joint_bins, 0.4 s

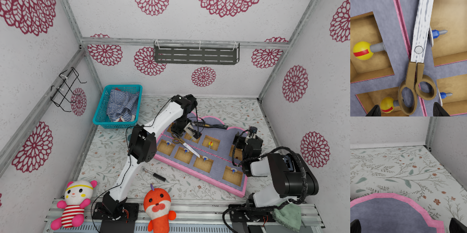R joints 0 91 15 58 16 2, 368 -354 99, 92 -28 -26, -27 -96 6, 92. L joints -37 138 136 -86 4 88, 366 10 109, 1 -5 -100, -81 59 -4, 54. Camera -147 49 876, 64 0 -77, 1 -100 1

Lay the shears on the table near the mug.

128 128 128 128 128 128 255 123 125 125 129 122 133 154
